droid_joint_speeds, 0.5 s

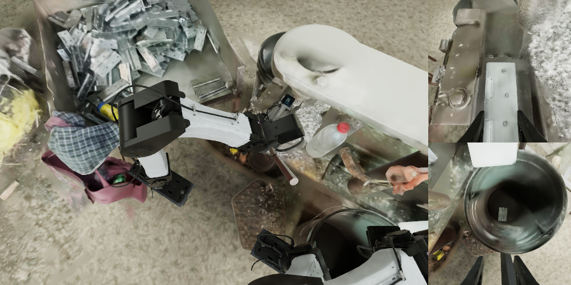R joints -43 56 37 -49 6 15, 148 -388 96, 21 -33 -92, -85 -52 -1, 36. L joints -47 94 52 -14 -31 -33, 325 10 82, 70 1 -71, -5 -100 -7, 38. Camera -46 -4 756, 30 19 -93, 53 -85 0

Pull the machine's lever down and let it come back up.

[0.61, -0.12, 0.36, -0.59, -0.04, -0.07, 0.56, 0.05, 0.12, -0.05, 0.29, -0.02, 0.10, 0.75]
